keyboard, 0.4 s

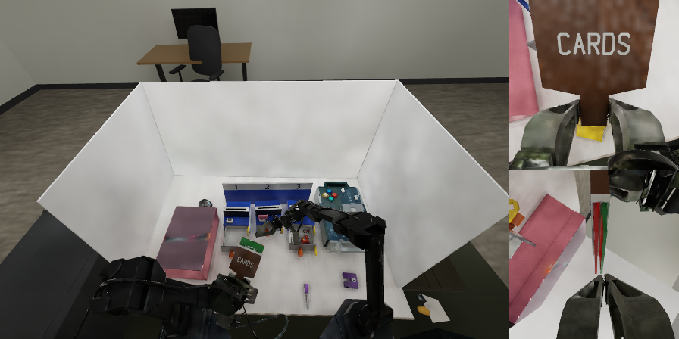R -11 796 407, -87 25 -43, 2 -85 -53, 0. L -87 882 267, -1 84 55, 92 22 -32, 30. Camera 1010, -2 72 69, 100 3 0

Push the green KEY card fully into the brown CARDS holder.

R> a4 f5 s7 L> x14
